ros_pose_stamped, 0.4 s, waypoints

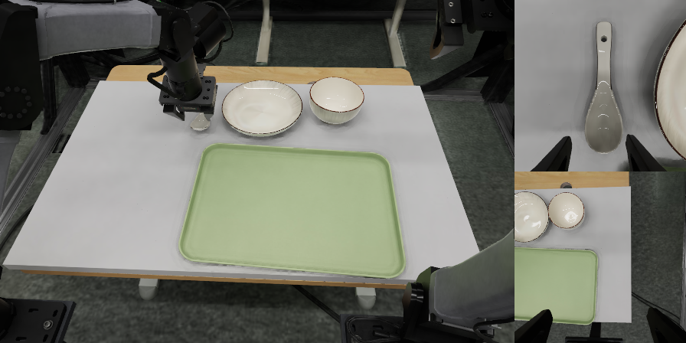R 277 -347 302, 44 3 -90, 1 -100 -3, 91. L 429 70 44, 26 2 -97, 0 -100 -2, 54. Camera -142 -105 562, 63 5 -78, 5 -100 -3
right_pose: {position: {x: 0.2767, y: -0.3473, z: 0.3018}, orientation: {x: -0.974, y: -0.003, z: -0.225, w: 0.013}}
right_gripper: {position: 0.0909}
left_pose: {position: {x: 0.4288, y: 0.0703, z: 0.0445}, orientation: {x: -0.992, y: 0.003, z: -0.129, w: 0.010}}
left_gripper: {position: 0.0536}

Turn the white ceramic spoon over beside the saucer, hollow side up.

right_pose: {position: {x: 0.2767, y: -0.3473, z: 0.3018}, orientation: {x: -0.974, y: -0.003, z: -0.225, w: 0.014}}
right_gripper: {position: 0.0919}
left_pose: {position: {x: 0.4186, y: 0.1520, z: 0.1697}, orientation: {x: -0.987, y: -0.003, z: -0.160, w: -0.013}}
left_gripper: {position: 0.0916}
